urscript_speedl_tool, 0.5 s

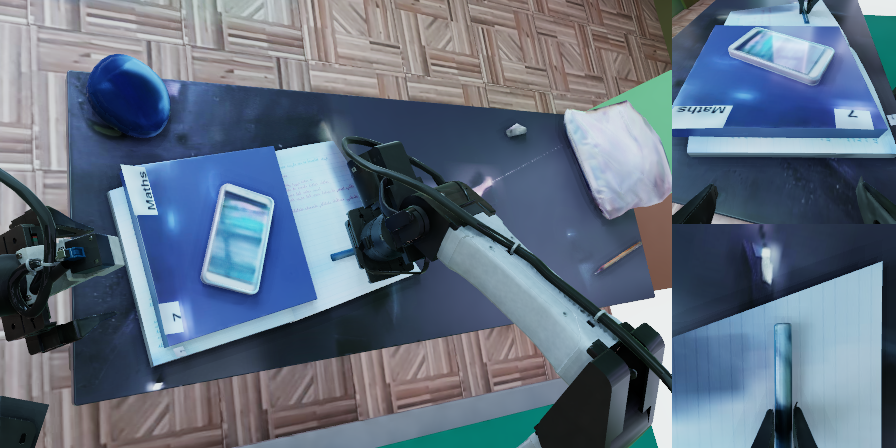R 448 700 218, 32 94 13, 36 1 -93, 10. L 79 669 134, 83 47 28, 33 -1 -95, 90. Camera 726, 47 83 29, 87 -50 0

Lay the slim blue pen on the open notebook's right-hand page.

speedl(in_tool([-0.001, 0.000, 0.000, 0.00, 0.00, -0.01]), a=5) # right
rq_move(171) # right
speedl(in_tool([0.000, 0.000, 0.000, 0.00, 0.00, 0.00]), a=5) # left
rq_move(1) # left
